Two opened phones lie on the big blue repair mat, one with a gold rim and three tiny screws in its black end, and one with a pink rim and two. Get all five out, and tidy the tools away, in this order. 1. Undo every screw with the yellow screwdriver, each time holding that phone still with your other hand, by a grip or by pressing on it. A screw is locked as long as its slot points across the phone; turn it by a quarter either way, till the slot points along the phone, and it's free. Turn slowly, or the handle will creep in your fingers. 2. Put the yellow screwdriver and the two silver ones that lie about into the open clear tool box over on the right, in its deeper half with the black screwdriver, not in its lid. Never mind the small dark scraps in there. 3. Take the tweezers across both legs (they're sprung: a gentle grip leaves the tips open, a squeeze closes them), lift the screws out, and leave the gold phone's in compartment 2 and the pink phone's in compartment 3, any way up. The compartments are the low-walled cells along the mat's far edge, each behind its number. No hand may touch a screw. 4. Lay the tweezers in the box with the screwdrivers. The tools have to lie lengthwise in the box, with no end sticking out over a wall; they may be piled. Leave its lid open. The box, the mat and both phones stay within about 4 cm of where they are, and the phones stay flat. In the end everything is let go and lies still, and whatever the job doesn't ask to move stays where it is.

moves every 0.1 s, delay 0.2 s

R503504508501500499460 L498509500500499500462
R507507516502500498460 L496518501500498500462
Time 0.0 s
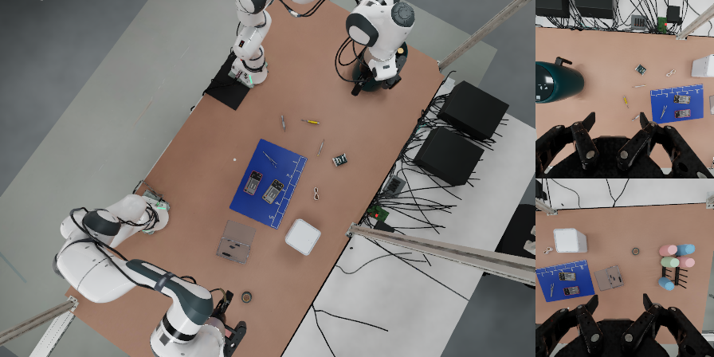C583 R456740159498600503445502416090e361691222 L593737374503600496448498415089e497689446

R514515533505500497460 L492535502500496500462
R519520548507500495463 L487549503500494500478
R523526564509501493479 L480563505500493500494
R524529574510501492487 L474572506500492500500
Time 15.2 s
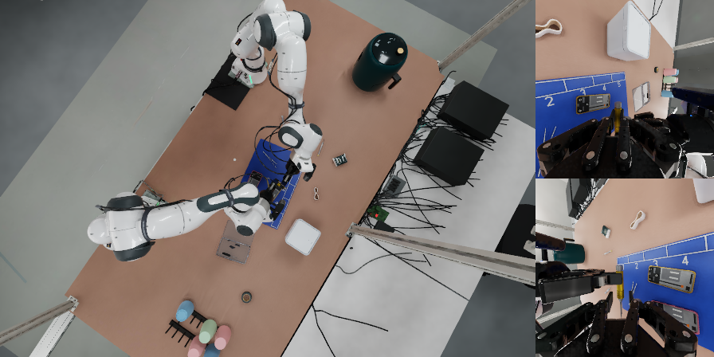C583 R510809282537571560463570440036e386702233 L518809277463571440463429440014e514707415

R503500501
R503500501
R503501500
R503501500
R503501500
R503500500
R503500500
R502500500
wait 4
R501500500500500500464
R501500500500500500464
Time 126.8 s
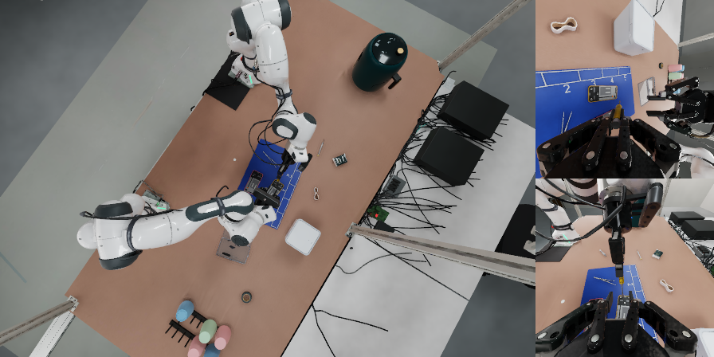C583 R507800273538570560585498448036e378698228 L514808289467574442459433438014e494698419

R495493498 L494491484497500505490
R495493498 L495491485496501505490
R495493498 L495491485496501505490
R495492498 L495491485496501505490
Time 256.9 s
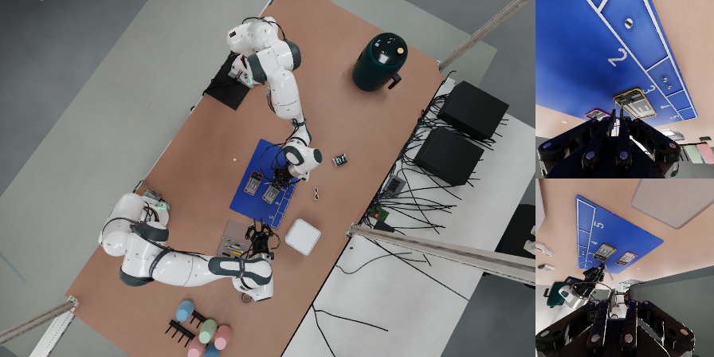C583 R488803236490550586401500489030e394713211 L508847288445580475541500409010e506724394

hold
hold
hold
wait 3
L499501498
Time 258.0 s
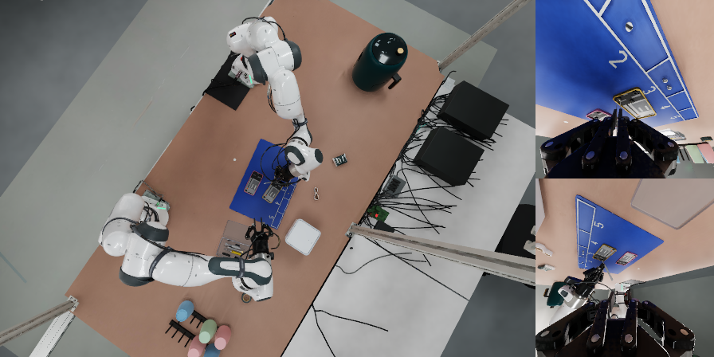C583 R488803236490550586401500489030e394713211 L508847288444579476540500408008e507724394

L499501498
L499501498
L499501498
L499501498
L499501498
L499501498
L499501498
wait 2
L499500501
L499499502501499500500
L499497503
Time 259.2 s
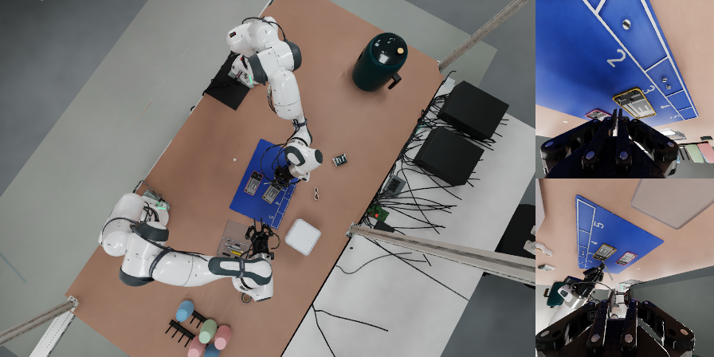C583 R488803236490550586401500489030e394713211 L508847288444579476540500408008e507725394

L499496503
L499493503
L499491503
L499487503
L499483502
L500477502
L499472501
L499474503
L499479504
L499484506
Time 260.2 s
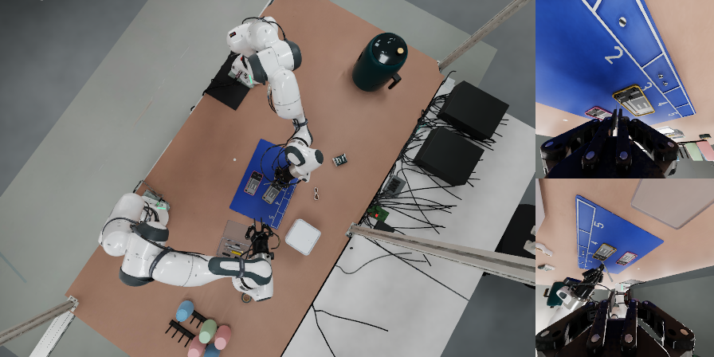C583 R488803236490550586401500489030e394713211 L508844286444579475540499408007e507724394

L499488507
L499489507
L499490507
L499490507
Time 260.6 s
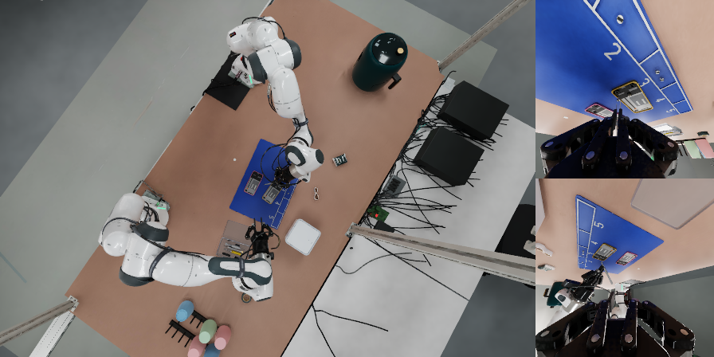C583 R488803236490550586401500489030e394713211 L508842286444579475540499408007e506723395

L499490507
L500491507
L500492507
L500493507
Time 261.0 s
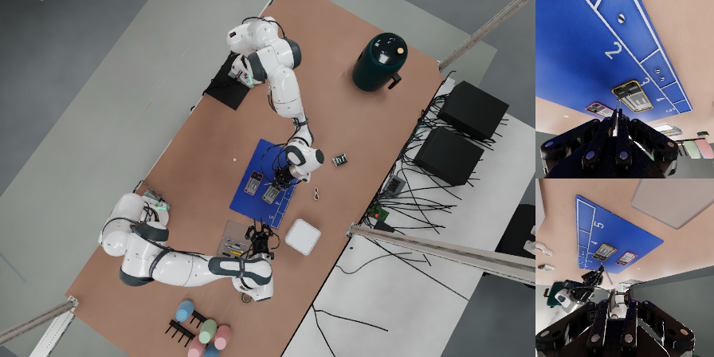C583 R488803236490550586401500489030e394713211 L508841286444579475540500408007e506723395

L500493507
L500493507
L500493507
L499495506
L499497505
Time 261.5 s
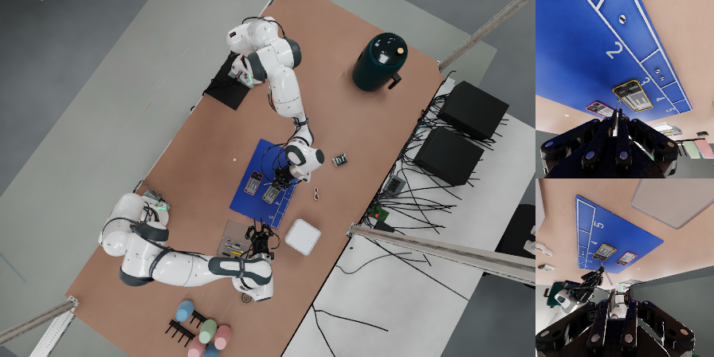C583 R488803236490550586401500489030e394713211 L508840286444579475540500409007e506722395

L498500503
L499501503
L499501502
hold
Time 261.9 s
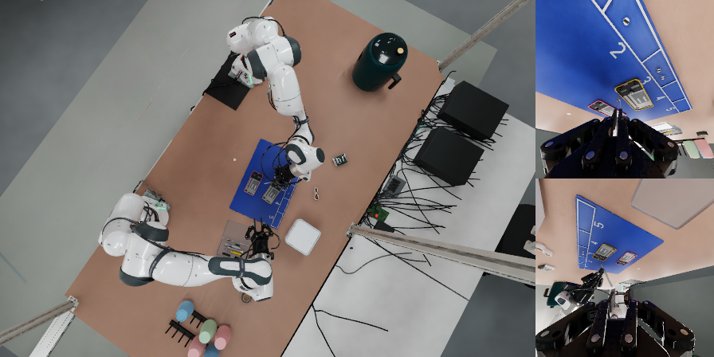C583 R488803236490550586401500489030e394713211 L508839287444579476541501409007e506721396

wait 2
L506497500500496499500
L513494501500493499500
L529493502500485498500
L542492503500478497500
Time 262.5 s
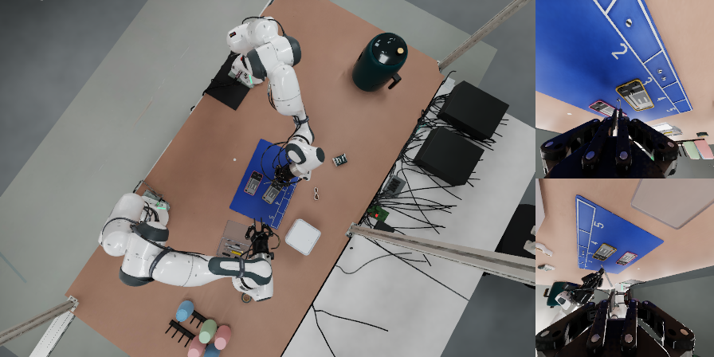C583 R488803236490550586401500489030e394713211 L509839288444579476542502409007e506720396

L555495504499471498500
L562498506498466499500
L560505506497467501500
L554511507497469502500
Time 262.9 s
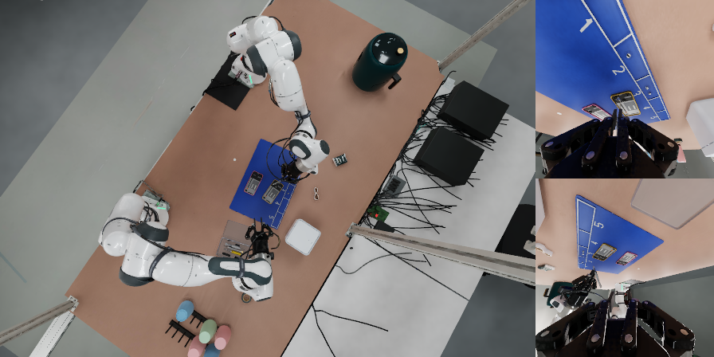C583 R488803236490550586401500489030e394713211 L524837289455581464563501422007e506717400

L534517503497475502500
L518522499497480502500
L506519496497487502500
L501516493497493501500
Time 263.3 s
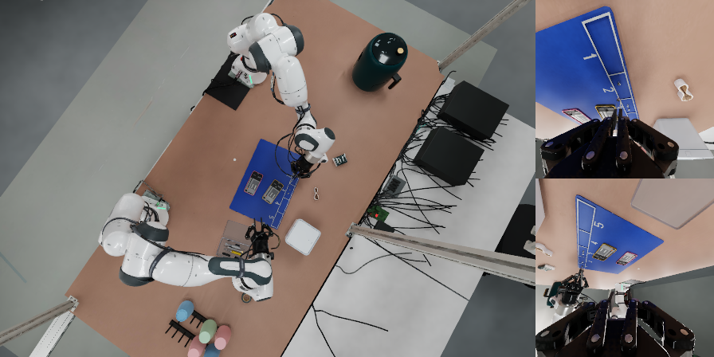C583 R488803236490550586401500489030e394713211 L537840292464580453580500440007e508716402

L502514492498496500500
L505513492497497500500
L505513492497498500500
L505513492497498500500
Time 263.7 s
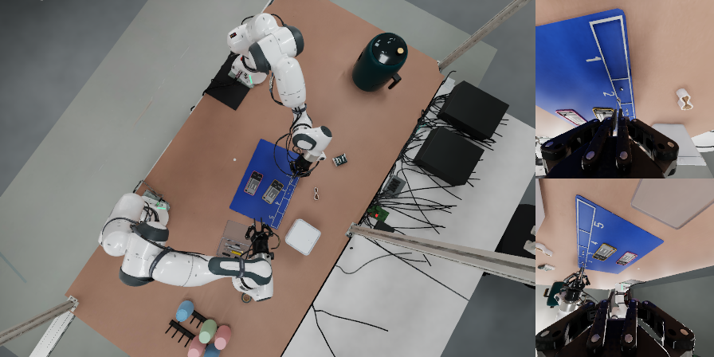C583 R488803236490550586401500489030e394713211 L537843293466580450584502446007e508716401

L505512491497498499500
L506512490497498499500
L506510490497499499500
L506509490496499499500
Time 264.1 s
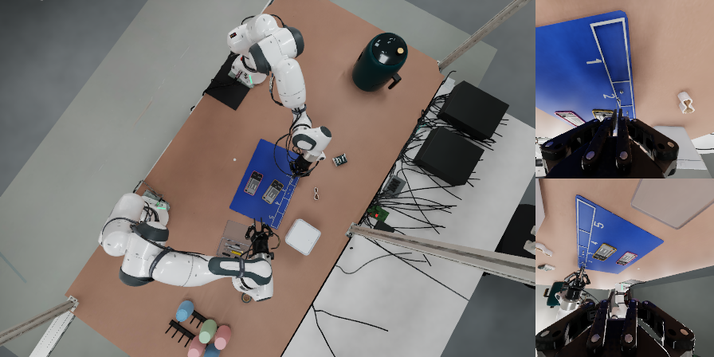C583 R488803236490550586401500489030e394713211 L537845293466580451584502446007e508716401

L506508490496499499500
L506508490496499499500
L506508490497499499500
L506507490497498500500
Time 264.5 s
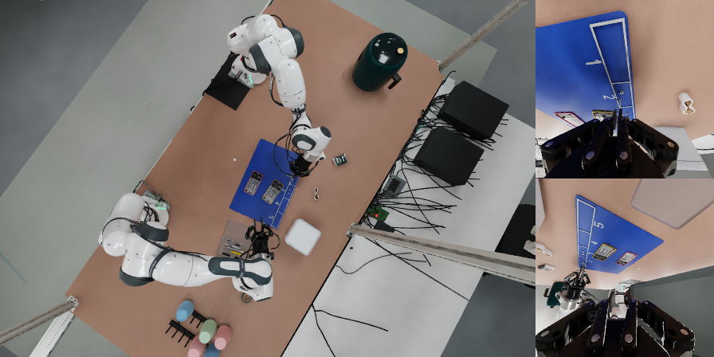C583 R488803236490550586401500489030e394713211 L537845293466580451584502446007e508717401

L506507490497498500500
L506507490497498500500
L506507490497498500500
L505507490497498500500
L505507490497499499500
L504506492
L503504493
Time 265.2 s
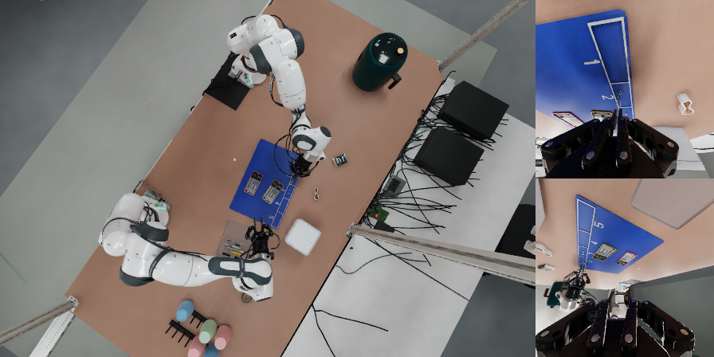C583 R488803236490550586401500489030e394713211 L537846293467580450585502447007e509717400

L503502494
L503501494
L503501494
L502501495
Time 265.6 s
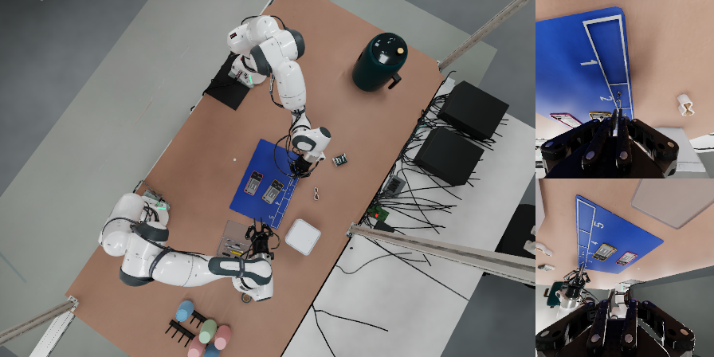C583 R488803236490550586401500489030e394713211 L537847292467580449585501447007e509718400

L502502496
L501502497
L501502497
L501502497
L502501497
L502501497
L501501497
L501501497
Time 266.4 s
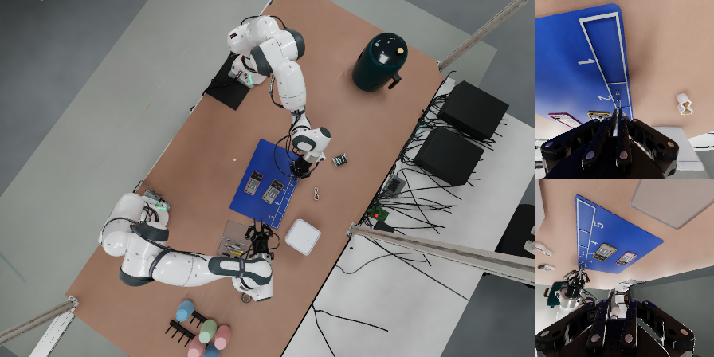C583 R488803236490550586401500489030e394713211 L538847292468579449585501447007e509718400

L501501498
L501501498
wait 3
L501501499499500500505
L501501499500500500505
L500501500500500500505
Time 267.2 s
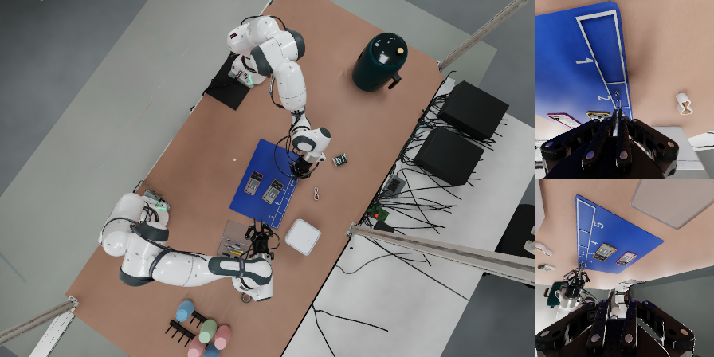C583 R488803236490550586401500489030e394713211 L538847291468579448585500447007e510719400

hold
hold
hold
hold
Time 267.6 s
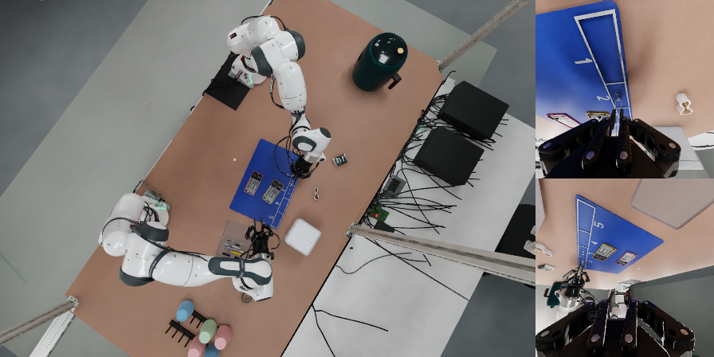C583 R488803236490550586401500489030e394713211 L538847291468579448585500448012e510719399

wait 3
L500498500
L500496500
L500492500
L500488500
L500482501
L499476502
L491478500502504500500
L484482498503508500500
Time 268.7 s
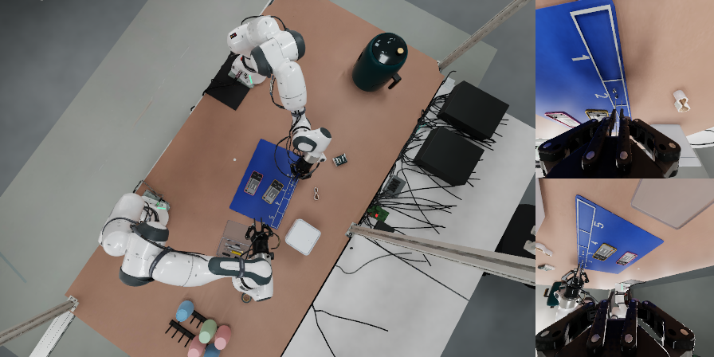C583 R488803236490550586401500489030e394713211 L539845290468579447585499448012e510719400

L469486490504516500500
L459489483505522499500
L449490474505528499500
L444493467505532499500
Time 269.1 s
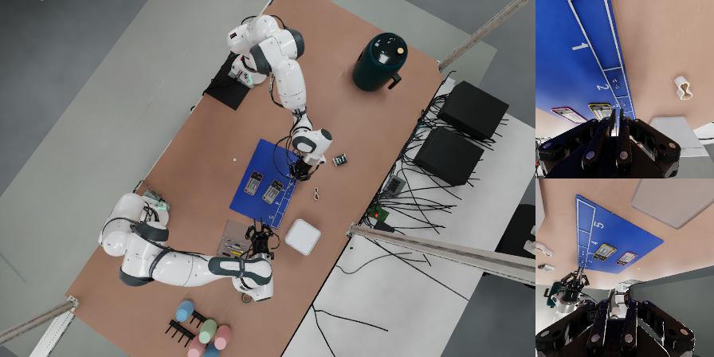C583 R488803236490550586401500489030e394713211 L532840286463579451578498437012e508718399

L447498466504532500500
L452502467503530500500
L463511478503523500500
L472518488502517500500
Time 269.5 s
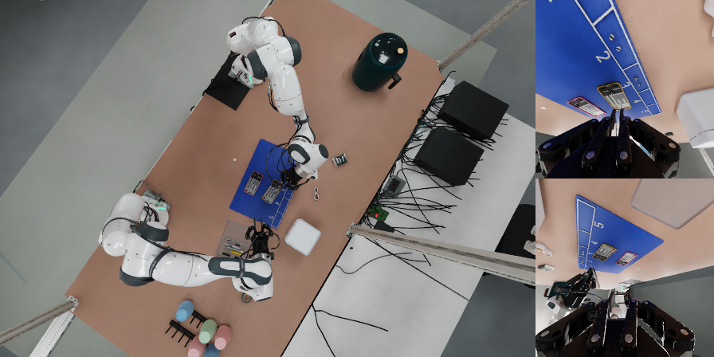C583 R488803236490550586401500489030e394713211 L516836278450579464557498418012e506722395

L484522502502511500500
L492522512503507499500
L497516516503505499500
L499511515503504499500
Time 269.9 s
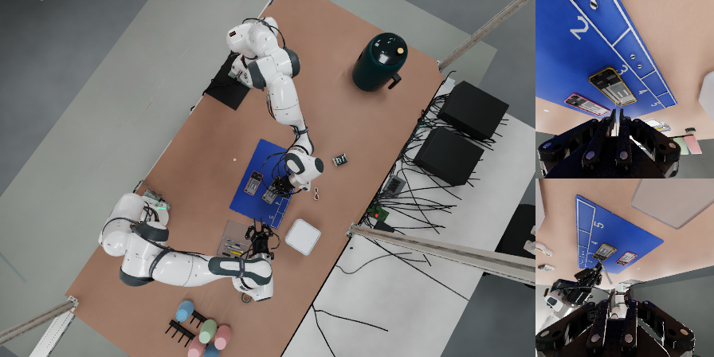C583 R488803236490550586401500489030e394713211 L507840272445578471544498410012e506731390

L499507515503503499500
L500506515503502499500
L500506515503502499500
L500506515503502499500
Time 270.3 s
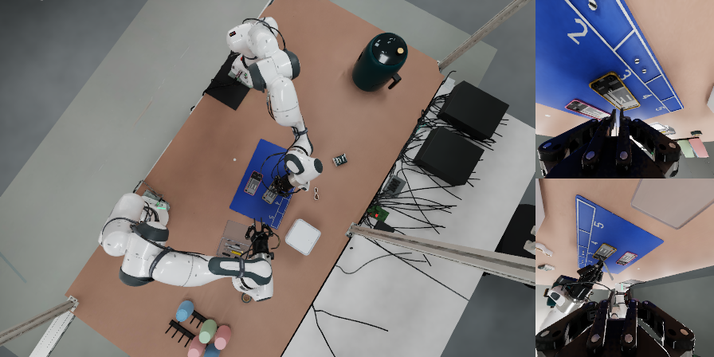C583 R488803236490550586401500489030e394713211 L507844274444578473542498409012e506732389

L500505514502502499500
L499504513
L499504512
L499503511
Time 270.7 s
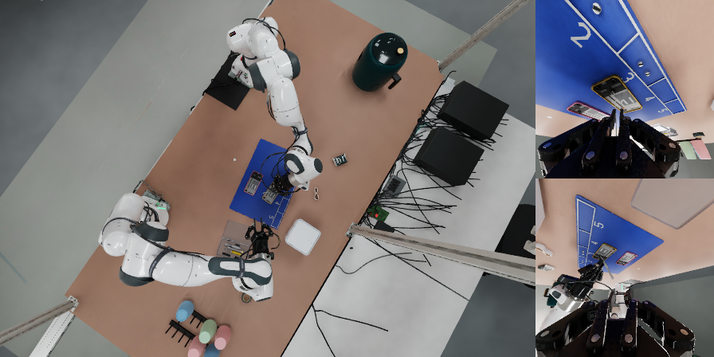C583 R488803236490550586401500489030e394713211 L507845275444578474541499409012e506732389

L499503511
L499503510
L499502510
L499501509
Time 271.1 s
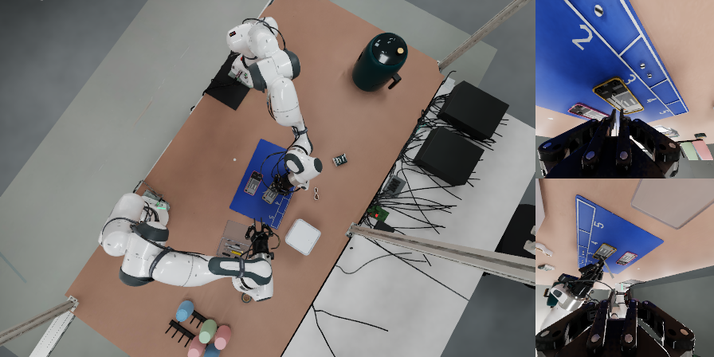C583 R488803236490550586401500489030e394713211 L507846276444579474541499409012e506732389

L499500509
L499500508
L499500508
L499500508
L499500508
L499500508
L499499508
L500499507
L500497506
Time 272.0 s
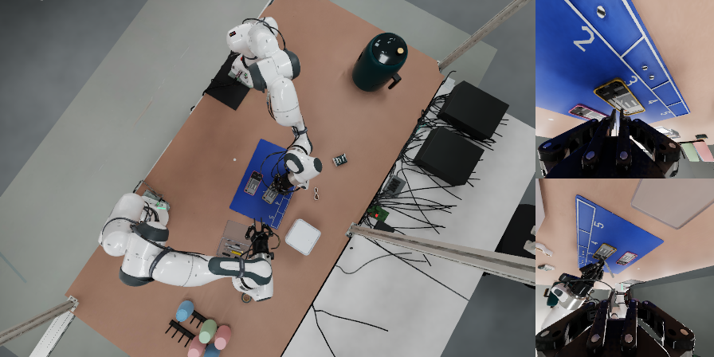C583 R488803236490550586401500489030e394713211 L507847277444579475541500409012e506732389

L500497505
L501496504
L501496504
L501496504
L501497504
L501497504
L501497504
L501497504
L501497504
L501497504
L500498504
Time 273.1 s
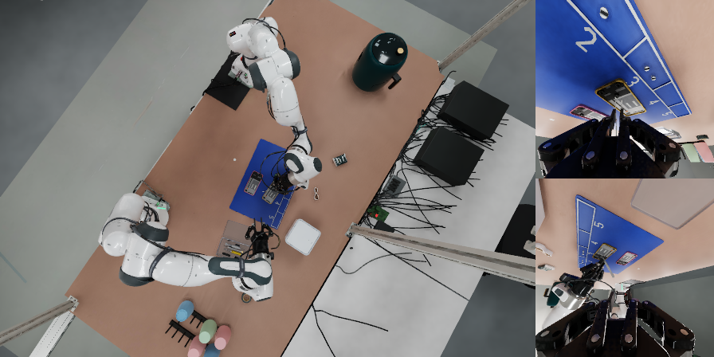C583 R488803236490550586401500489030e394713211 L506847277444579475540500409012e506732389

L500499503
L500500502
hold
L501502501
